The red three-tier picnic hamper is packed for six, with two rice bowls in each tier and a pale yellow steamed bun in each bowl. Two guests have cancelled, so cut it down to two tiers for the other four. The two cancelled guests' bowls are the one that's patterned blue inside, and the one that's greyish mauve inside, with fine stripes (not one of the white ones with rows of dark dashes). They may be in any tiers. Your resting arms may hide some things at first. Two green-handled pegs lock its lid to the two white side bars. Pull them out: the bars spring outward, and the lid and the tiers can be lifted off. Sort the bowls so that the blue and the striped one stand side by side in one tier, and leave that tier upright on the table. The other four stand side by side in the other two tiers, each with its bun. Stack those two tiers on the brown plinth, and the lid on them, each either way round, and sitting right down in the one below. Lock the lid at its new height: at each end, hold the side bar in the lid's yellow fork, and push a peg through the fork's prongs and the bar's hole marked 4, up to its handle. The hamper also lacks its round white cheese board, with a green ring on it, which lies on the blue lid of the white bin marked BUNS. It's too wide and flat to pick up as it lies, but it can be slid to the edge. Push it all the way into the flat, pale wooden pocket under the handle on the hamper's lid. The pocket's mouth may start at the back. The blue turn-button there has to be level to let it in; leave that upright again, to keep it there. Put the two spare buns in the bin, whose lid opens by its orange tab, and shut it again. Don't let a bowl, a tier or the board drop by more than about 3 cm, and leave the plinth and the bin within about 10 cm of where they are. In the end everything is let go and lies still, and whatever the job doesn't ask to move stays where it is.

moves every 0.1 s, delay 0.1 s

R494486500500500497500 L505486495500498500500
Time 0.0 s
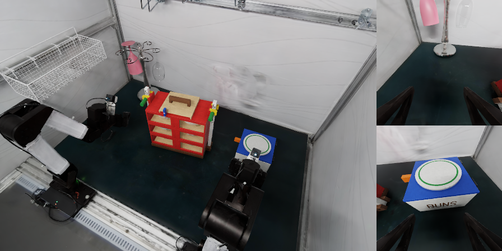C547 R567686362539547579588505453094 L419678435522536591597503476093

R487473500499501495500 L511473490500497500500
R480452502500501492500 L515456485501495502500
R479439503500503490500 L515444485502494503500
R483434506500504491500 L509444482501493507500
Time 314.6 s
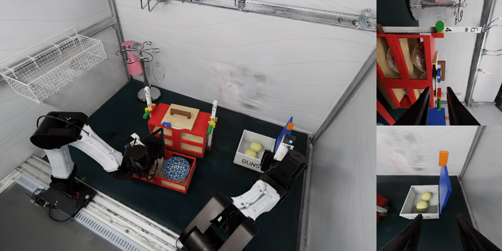C547 R587656355537542583591499459067 L476657385529500596500400500031

R500503499
R500503500
R500502500
hold
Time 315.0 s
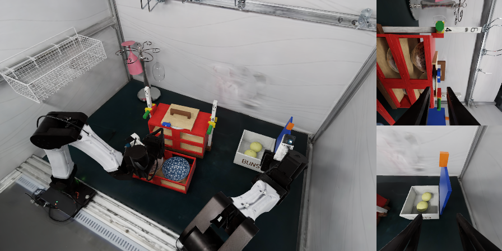C547 R587656355537542583591499460067 L476657385529500596500400500031

hold
R504506508 L502500506
R508510517 L504500511
R513514523 L506500515
R515512527 L509500518501501500500
R513501529502502498500 L512499518
R509494530503502497500 L515499517501503500500
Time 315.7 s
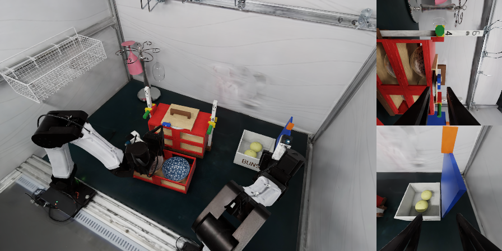C547 R588665362534546582592501461066 L476657390527500596501400500031

R493485528503502497500 L514498515501504499500
R481480525502503497500 L514498513500504499500
R482480518502503498500 L512499509500503500500
R474477518503502498500 L511500505
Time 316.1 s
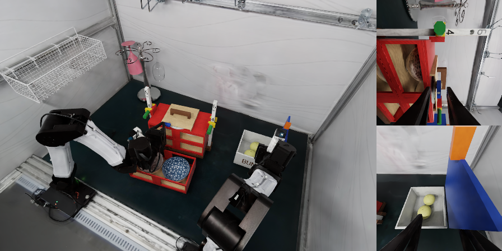C547 R584664368537546581591499459066 L478657394528500596501400500031

R467475519503501499500 L510501502
R468477518503500499500 L508501502
R465485519 L508501502
R466495517 L508500502
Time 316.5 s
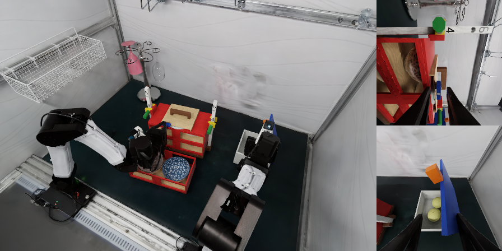C547 R574659374537543582592498460066 L479657394529500596501400500031

R472500514 L506500502
R472509512 L503500501
R475519510501503501500
R480520508500503501500
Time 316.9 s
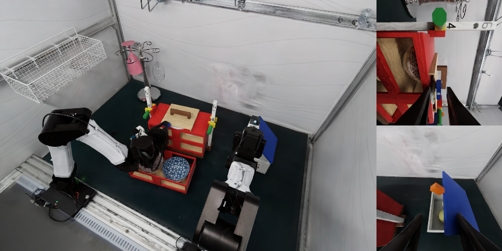C547 R563660379536543583592498461066 L480657395530500595501400500031

R484527509500503501500
R489529508500504500500
R491529507501504500500
R493527506500503500500
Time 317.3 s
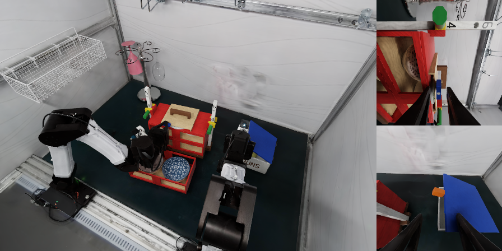C547 R557669381535544583592499462066 L480657395530500595500400500031

R497520505501503500500
R500512504502503499500
R501511503502503499500
R501511502501503499500
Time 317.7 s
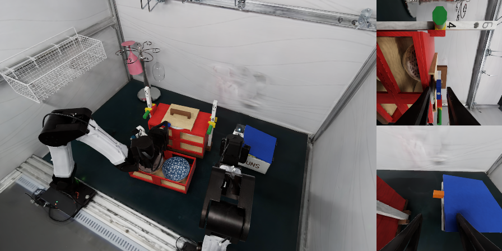C547 R555674382535543583592499461066 L480657395530500595500400500031

R501512501
R500512501
R500512500
R500513500
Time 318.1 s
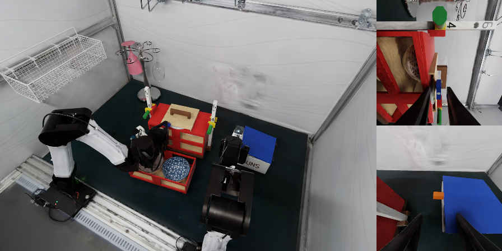C547 R555676383536542583592499461066 L480657395530500595500400500031

R500515500
R500513500
R501510500
R501507500
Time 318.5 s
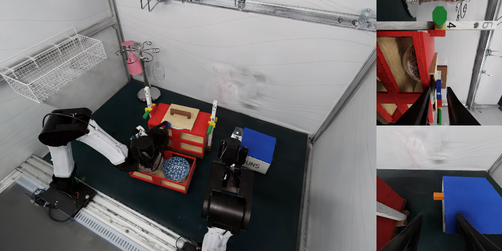C547 R555678383536542583592499461066 L480657395530500595500400500031

R501506499
R501506499
R501506499
R501506499
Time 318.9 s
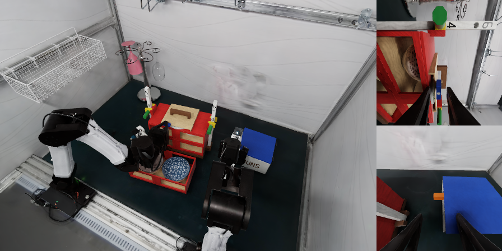C547 R555678383537542583592499460066 L480657395530500595500400500031

R501505499
R501503499
hold
hold
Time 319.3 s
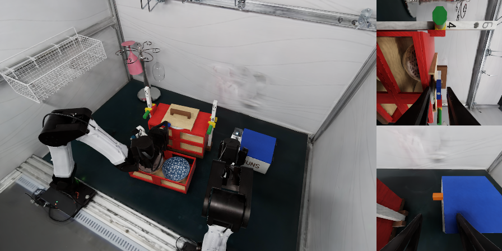C547 R555679383537543582591499459066 L480657395530500595500400500031

hold
R496491493 L500500500500500500495
R493481486 L500500500500500500495
R490470477 L500500500500500500493
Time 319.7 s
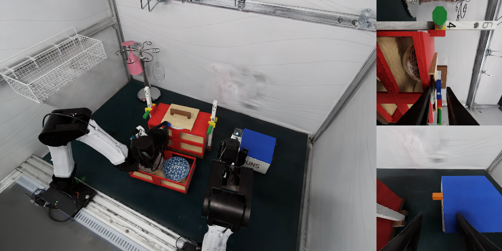C547 R554678380537544582591499459066 L480657395530500595500400500026

R489460474 L500500500500500500493
R492470479 L500500500500500500493
R490478476 L500500500500500500493
R488485471495500502500 L500500500500500500493
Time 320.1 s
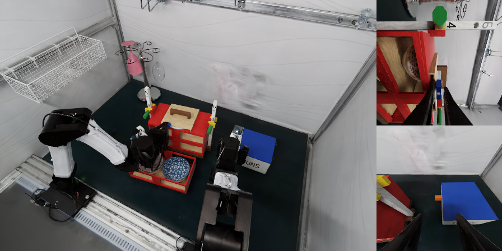C547 R552666376538539584591499459066 L480657395530500595500400500017

R488485470495500502500 L500500500500500500493
R488479470497500501500 L500500500500500500495
R489481470497500501500 L500500500500500500495
R490489474495500501500 L500500500504500511495
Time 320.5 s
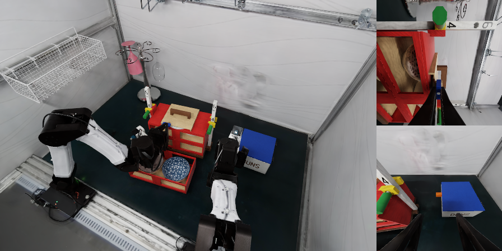C547 R547657366537539584592500460066 L480657395530500595501400500008

R493494479495501501500 L500500500508500522495
R496501486495501501500 L500500500513500540495
R498502491496501501500 L500500500518499553495
R500499495 L500499500521499563506
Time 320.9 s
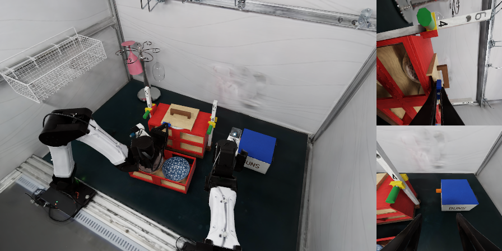C547 R546658363537544582591499459066 L480657395530500596536407489008

R500496496 L500500500523499570500
R500494497 L500500500523499572500
R500493498 L500500500524499572500
R500493499 L500500500521499564500
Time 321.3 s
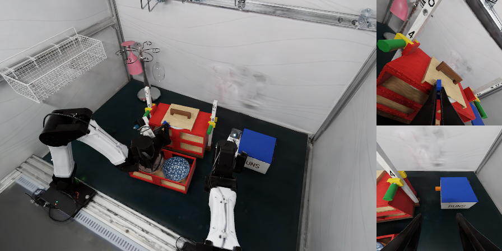C547 R546658362537544582591499459066 L481658395530499596580445475008

R500495500 L500500500518499556500
R500495501 L500500500514500543500
R500495501 L500500500511500533500
R500495501 L500500500507500522500
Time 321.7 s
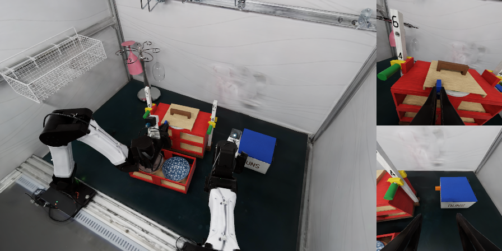C547 R546658362537545581591499459066 L481658395530499595595491470008

R500495502 L500500500504500513500
R500495502 L500500500502500507500
R500497501 L500500500502500504500
L500500500501500503527
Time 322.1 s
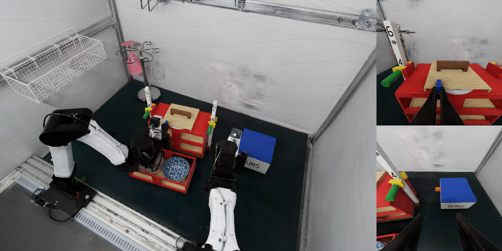C547 R546656362537544582591499459066 L480658395530499595595501470013

L500500500501500502527
L500499500500500501516
hold
hold
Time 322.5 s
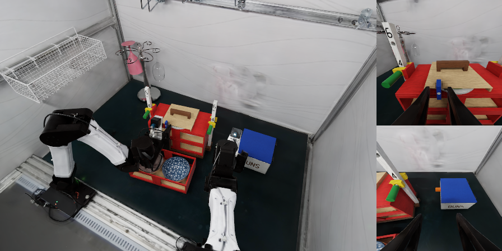C547 R546656362537544582591499459066 L480659395530499595595503470034

hold
hold
hold
hold
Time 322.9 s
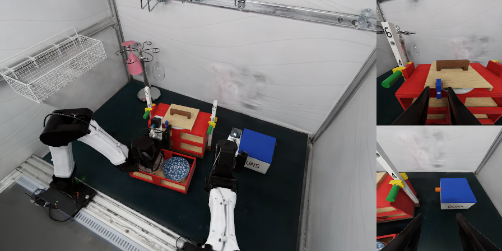C547 R546656362537544582591499459066 L480659395530499595595504470034

L500498500
L499498500
L499498500
L497498488499501498500
L494498476498501497500
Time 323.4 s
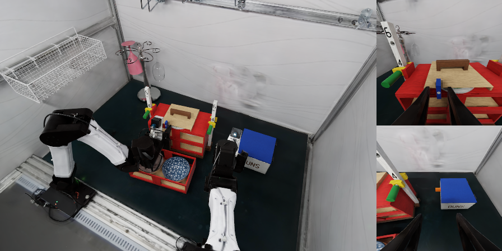C547 R546656362537543582591499459066 L481659394530499595595503470034

L493498477
L490499474
L488502479
L486504480
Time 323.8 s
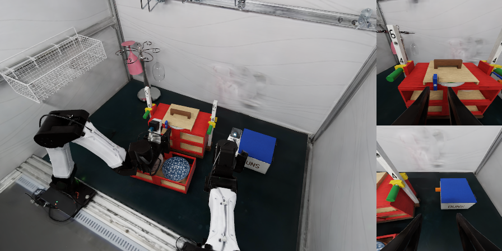C547 R546656362537543582591499459066 L480658388532499595595500468034

L488503482
L488502485
L489501487
L489501488
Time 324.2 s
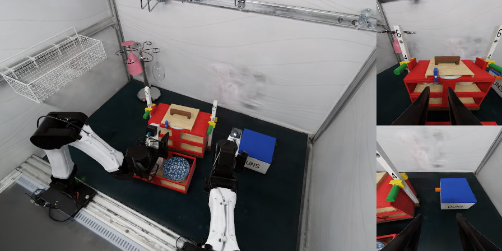C547 R546656362537543582591499459066 L479658383531500595595501469034

L490501488
L490501489
L490501489
L491500491
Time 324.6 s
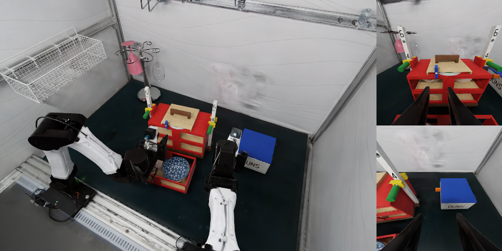C547 R546656362537543582591499459066 L478658380531500595595502469034

L492500494
L493499496
L493500497
L494500497
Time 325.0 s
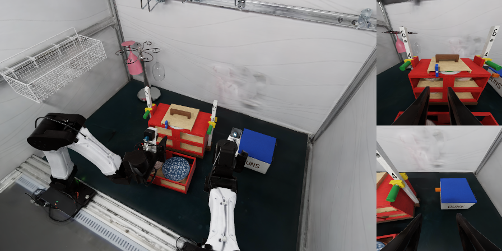C547 R546656362537543582591499459066 L477658379530500595595502470034

L494500497
L495500498
L497499498
hold
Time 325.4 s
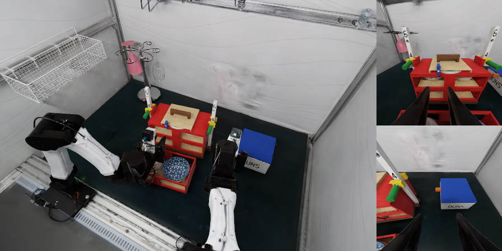C547 R546657362537544582591499459066 L476658379530500595595501470034

hold
hold
hold
R489500504502498499495
R478501508504497498495
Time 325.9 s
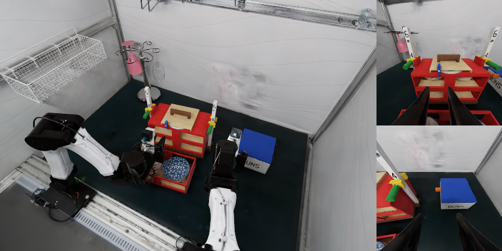C547 R545657362537543582591499459064 L476658378530500595595501470034

R467501512506496498493
R466500514508497497493
R467499515509498497493
R470500515508499498493
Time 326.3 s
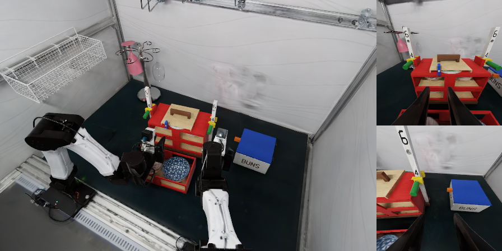C547 R531658366530538588595498469055 L476658378530500595595501470034

R482497511507502498493
R488495512507502499493
R491496513506503499493
R490499514505501499493
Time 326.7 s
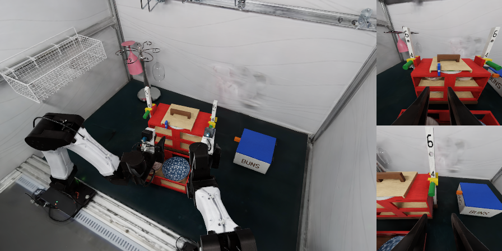C547 R524658370528532591596499471045 L476658378530500595595501470034

R494499515504501499493
R500496515504502499493
R502494515503502499493
R502493514503501499493
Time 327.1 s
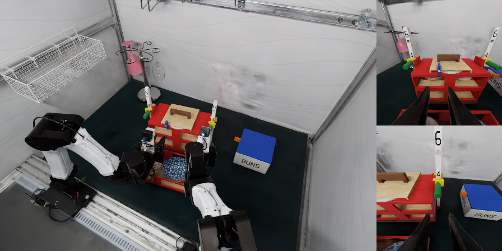C547 R522660373528530591596498471035 L476658378530500595595501470034

R503490515503501500493
R504489515503501500493
R504490516502501499493
R504492515502501499493
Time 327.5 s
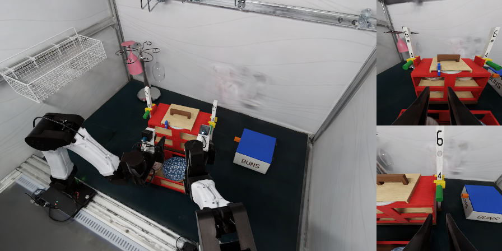C547 R522659375528529591596499470026 L476658378530500595595501470034

R503493512501500499493
R503493509501500499493
R502493507501500499493
R501493507501499499493
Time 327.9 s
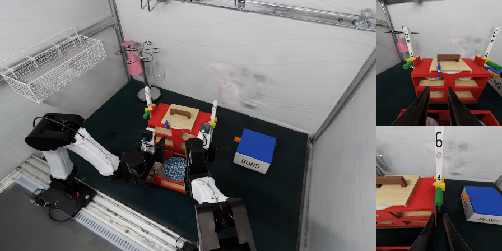C547 R522659377529529591595499470016 L476658378530500595595501470034

R501493507501499499493
R501493507501499499495
R501495506501500499495
R500498503500500500495
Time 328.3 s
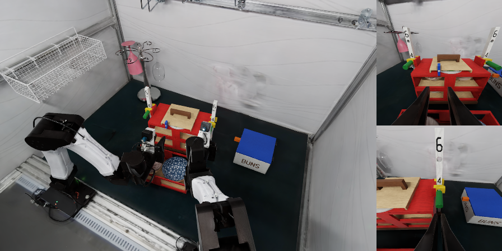C547 R522657378529528592595499470006 L476658378530500595595501470034

R500501501499500500495
hold
hold
R501502499
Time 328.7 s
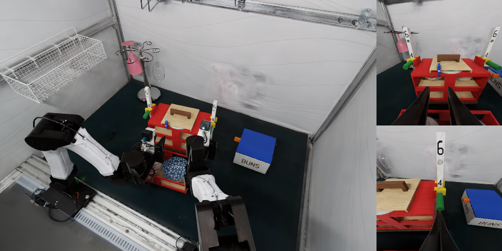C547 R522657379529527592596499470000 L476658378530500595595501470034

R501502499499500500506
R501502499
R500502499
R500502499
hold
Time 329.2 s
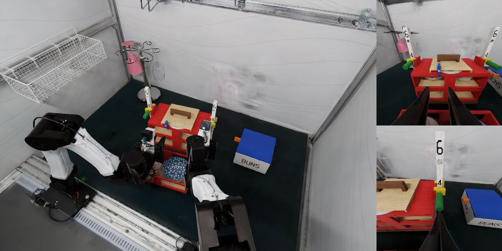C547 R523657379529528592596499470000 L476658378530500595595501470034

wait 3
R500500502
R501500504
R502500506
R503500508
R502499508
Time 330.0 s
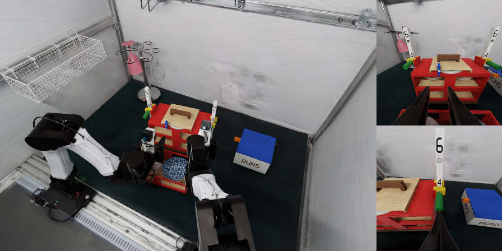C547 R523658380529529591595499470000 L476658378530500595595501470034

R502498508
R501496509
R502496509
R501496507
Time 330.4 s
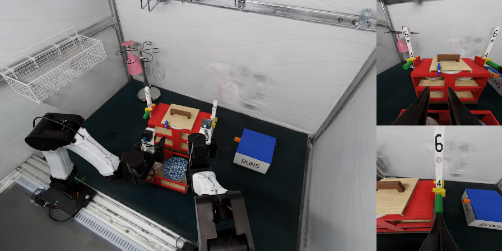C547 R524658382529529591595499470000 L476658378530500595595501470034

R500497505
R500497503
R500497503
R500497503
R500496503
R500496503
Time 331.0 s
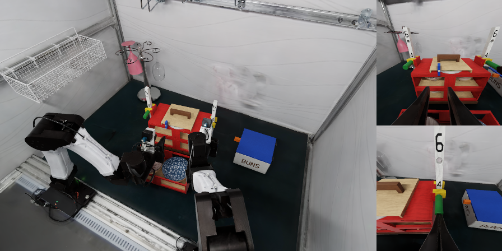C547 R524659382528530591596499471000 L476658378530500595595501470034

R500496502
R500496502
R500497501
R500498501
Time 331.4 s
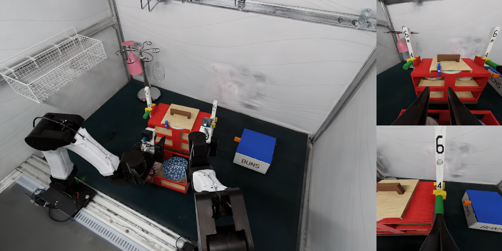C547 R524658383528528592596499471000 L476658378530500595595501470034

hold
hold
hold
R496499489500501500514
R493499479500501500506
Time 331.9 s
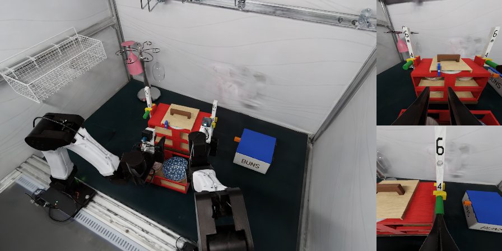C547 R524658383529528592596499471004 L476658378530500595595501470034

R495496468500501500516
R498499463499501500512
R502506468496502500510
R503512473494502500521
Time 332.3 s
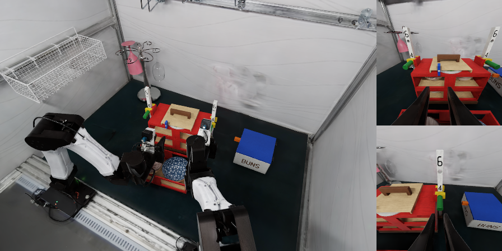C547 R522651375528522594596501471019 L476658378530500595595501470034

R503517475492502500521
R503517476492502500511
R502516478493502500500
R502517481493501500500
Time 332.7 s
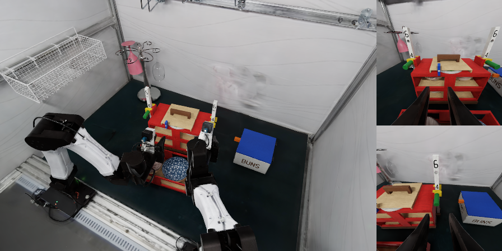C547 R523649371528522593596501471040 L476658378530500595595501470034

R502519482493501500510
R502518482493501500510
R502517482494501500506
R502516483494501500500
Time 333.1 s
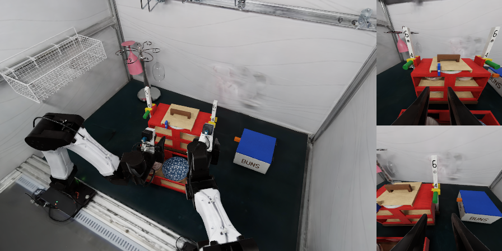C547 R523649368528523593596501471049 L476658378530500595595501470034

R501518486494501500500
R501519489494501500500
R501520491493501500500
R500520491494501500500
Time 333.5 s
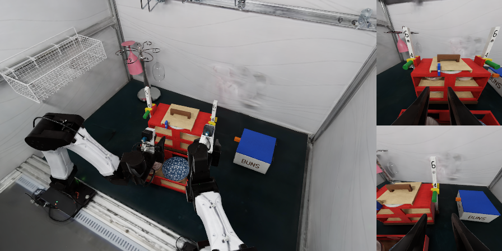C547 R523648367528523593596500471049 L476658378530500595595501470034

R500519491494501500500
R500518492494501500500
R501514493495501500500
R501508495497501500500
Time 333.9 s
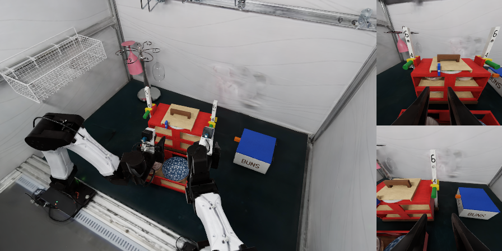C547 R523652365529527592596499471049 L476658378530500595595501470034

R501504497
hold
hold
hold
